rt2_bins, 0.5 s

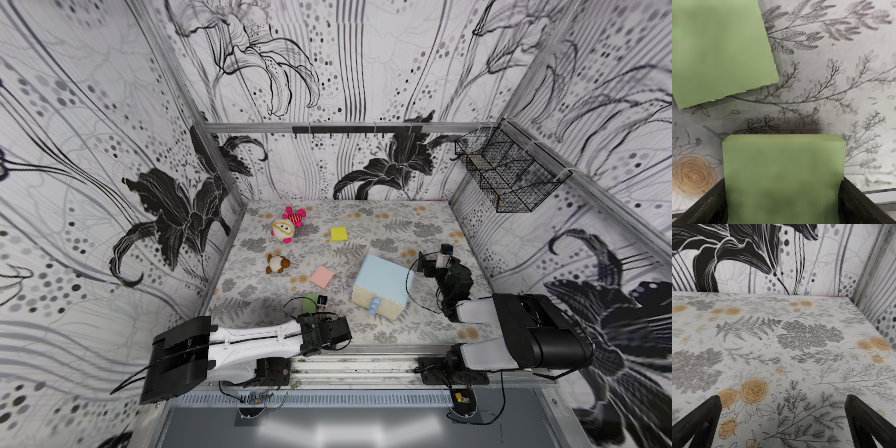R 361 -323 102, 97 -5 -25, -5 -100 4, 92. L 102 115 32, 29 -3 -96, -14 -99 -1, 76. Camera -55 59 799, 64 0 -77, -1 -100 0

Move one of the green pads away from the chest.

0 128 128 128 128 128 128 0 128 138 118 129 128 129 80
